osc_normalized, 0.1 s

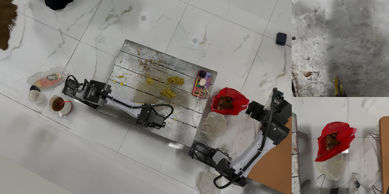R 275 -439 305, 46 2 -89, 2 -100 -2, 92. L 37 19 23, 1 -1 -100, -100 -9 -1, 1. Camera -85 -43 1428, 16 8 -98, 44 -90 0

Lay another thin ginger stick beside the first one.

[0.000, 0.000, 0.000, 0.000, 0.000, 0.000, -1.00, -0.005, 0.007, -0.032, 0.022, 0.000, 0.000, 1.00]
